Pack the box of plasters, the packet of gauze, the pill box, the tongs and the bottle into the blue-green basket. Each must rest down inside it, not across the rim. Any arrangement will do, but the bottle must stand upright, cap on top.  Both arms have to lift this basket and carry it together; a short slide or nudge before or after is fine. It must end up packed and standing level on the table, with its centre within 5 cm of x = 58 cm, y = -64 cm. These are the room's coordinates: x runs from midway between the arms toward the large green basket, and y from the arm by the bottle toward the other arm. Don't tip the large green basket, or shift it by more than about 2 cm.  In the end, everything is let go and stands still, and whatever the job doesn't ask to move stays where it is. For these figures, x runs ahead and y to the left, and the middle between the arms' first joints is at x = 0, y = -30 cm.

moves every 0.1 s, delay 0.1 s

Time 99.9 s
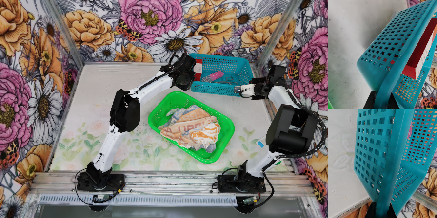C557 R604688408492573568495432573013 L534686417545573551544432559015

R532501515516495499500 L535506514510496497500
R527505518516495499500 L530507516510496497500
R519505519515494499500 L521506516510496497500
R514506518513495499500 L517504516510496496500
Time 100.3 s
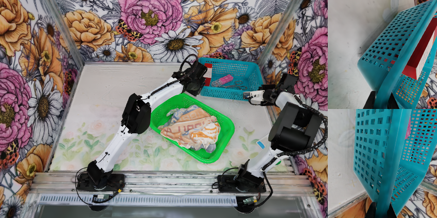C557 R616694405495571570496430571013 L545694416546573551545431557015

R506510516510495500500 L508507513508496498500
R501514513507495501500 L503512511506496499500
R498511511505495501500 L500509510505496500500
R498508510504496502500 L499506509505496500500
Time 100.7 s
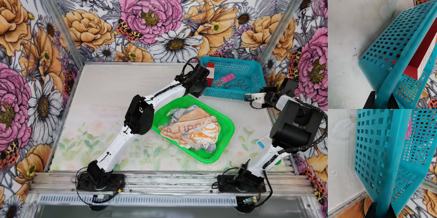C557 R619697406496567574496426567013 L549697418548570553544429555015

R497506508503496502519 L499503507504496500516
R497505508503496502519 L499503507504496500516
R498504508503496502512 L499502507504497500511
R499504507502497501500 L498503506504497501500
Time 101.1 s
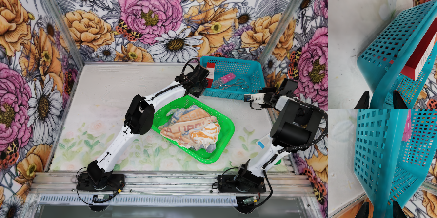C557 R619698407494566575494424565031 L549698419548568555542427554030

R500504506 L497505504502497502500
R501500505 L497504503502498502500
R502497504 L498502502
R502496503 L499502500
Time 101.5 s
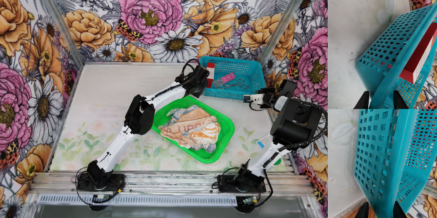C557 R618700408492565575494424565031 L549698420547567557541426553030

R502496502 L499502499
R502497502
R502497502
R502498501
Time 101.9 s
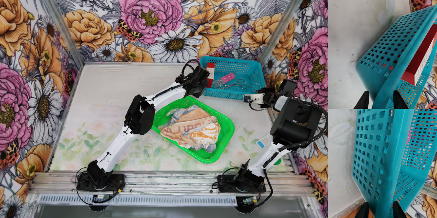C557 R618700408492564576494423564031 L549699420546567558541426553030

hold
hold
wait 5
R500496498500500500517 L500495499499500500517
R500492497500500500517 L499491498499500500517
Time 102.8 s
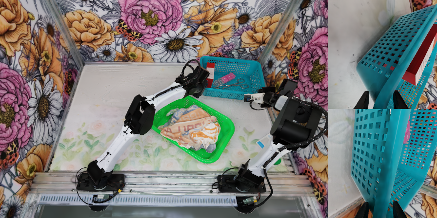C557 R619699409492564576493423564035 L549699420546567558542426553034

R501485488500500500509 L494481491499500500510
R501478480 L490471485498500501500
R500467474 L486458480
R497462472 L486442479
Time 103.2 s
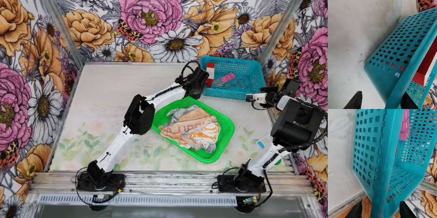C557 R621696406493564576494423564047 L547700417543571556544429555047

R494462470498499503500 L485431480503499496500
R492464468496499505500 L484430481504499495500
R497474474497507507500 L476440476503499496500
R501484479499514508500 L469448470502498497500
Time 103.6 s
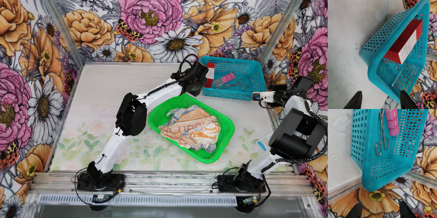C557 R622683399494563577495423563047 L543684412546568557543427553047

R505500476499530516507 L465457466
R509513469498545522507 L466457467502498497500
R510523461498553525509 L473462474502498496500
R511524461500557525505 L478467480502498496500
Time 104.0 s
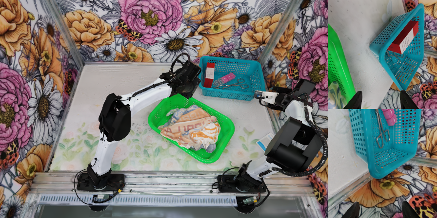C557 R623683391506565576522425563055 L532675401545570556545429554047

R510524461501557524508 L487476490502498497500
R509525460501558524505 L493485495501498498500
R509524459501558524508 L497488498501498498500
R507525457500558524505 L497490499501498498500
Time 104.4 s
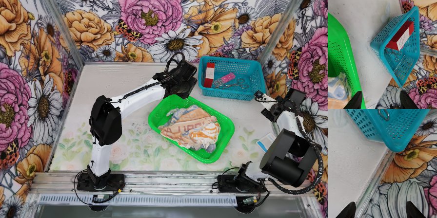C557 R624690380527571565566437541064 L528671397546569556544427553047

R505529454499557524508 L497490499501498498500
R502533452498557525506 L497489499501498498500
R500535450497556525508 L497489499501498498500
R499535451497556524505 L497490499
